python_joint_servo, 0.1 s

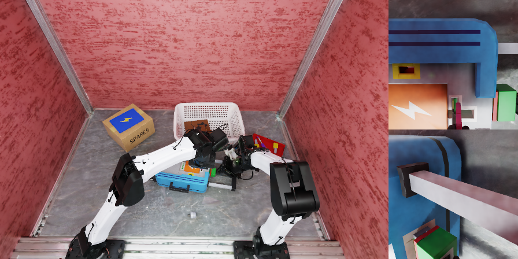R joints 6 97 52 -31 -42 21, 304 -160 64, 11 67 -73, -11 -72 -68, 0. L joints -55 133 126 -71 -11 -45, 311 -88 119, 28 -6 -96, -16 -99 2, 3. Camera -135 -45 882, 64 -1 -77, 1 -100 1
right.servo_j([0.110, 1.697, 0.914, -0.545, -0.730, 0.359])
right.gripper.move(0.000)
left.servo_j([-0.957, 2.319, 2.202, -1.236, -0.193, -0.786])
left.gripper.move(0.003)

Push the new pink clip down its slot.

left.servo_j([-0.957, 2.352, 2.211, -1.245, -0.193, -0.787])
left.gripper.move(0.000)
